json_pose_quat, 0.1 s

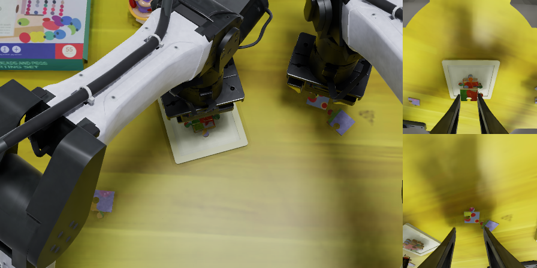R 327 -153 36, -1 0 -100, -33 -94 1, 45. L 294 14 47, -1 1 -100, 27 -96 -1, 28. Camera 1 0 853, 31 1 -95, 0 -100 -2
{"right": {"position": [0.327, -0.153, 0.036], "rotation": [0.003, 0.986, -0.168, -0.007], "gripper": 0.045}, "left": {"position": [0.294, 0.014, 0.047], "rotation": [0.004, -0.991, -0.135, 0.005], "gripper": 0.028}}

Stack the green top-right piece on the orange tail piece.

{"right": {"position": [0.328, -0.155, 0.032], "rotation": [0.001, 0.986, -0.167, -0.008], "gripper": 0.046}, "left": {"position": [0.293, 0.014, 0.045], "rotation": [0.005, -0.991, -0.130, 0.005], "gripper": 0.023}}
